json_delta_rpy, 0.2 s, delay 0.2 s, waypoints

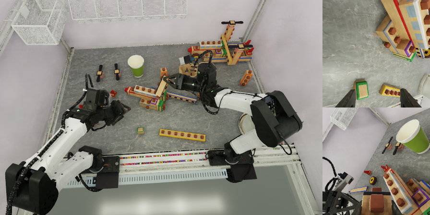R 322 -35 201, 45 87 -20, 48 -42 -77, 31. L 210 169 115, 39 -52 -76, 33 -69 64, 53. Camera -163 7 844, 47 -1 -88, -6 -100 -2

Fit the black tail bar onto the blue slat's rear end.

{"right": {"position": {"x": -20.9, "y": 4.7, "z": 26.7}, "rotation": {"roll": 20.3, "pitch": 8.6, "yaw": -1.8}, "grip": 0.00}, "left": {"position": {"x": 49.3, "y": -32.1, "z": 44.4}, "rotation": {"roll": -21.2, "pitch": -14.3, "yaw": 0.1}, "grip": 0.59}}
